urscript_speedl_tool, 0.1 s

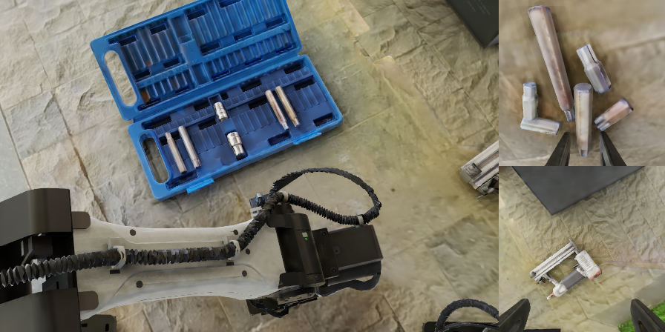R 485 394 268, 3 87 48, 100 -1 -5, 94. L 17 701 78, 0 100 -1, 97 1 26, 28. Camera 716, -4 94 35, 100 4 0

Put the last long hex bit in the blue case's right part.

speedl(in_tool([0.000, 0.000, 0.000, 0.00, 0.00, 0.00]), a=5) # right
rq_move(0) # right
speedl(in_tool([0.005, -0.009, 0.010, 0.03, 0.02, 0.00]), a=5) # left
rq_move(189) # left
